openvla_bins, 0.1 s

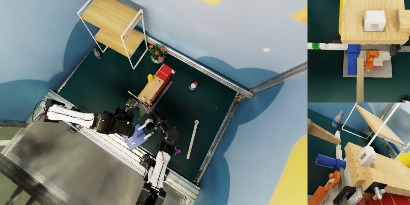R -8 57 813, -56 -77 29, 66 -63 -41, 19. L -124 43 801, 38 -39 84, 82 57 -10, 13. Camera 1007, 1 -21 -98

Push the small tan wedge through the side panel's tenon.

128 128 128 127 128 128 52 129 126 129 128 128 129 0
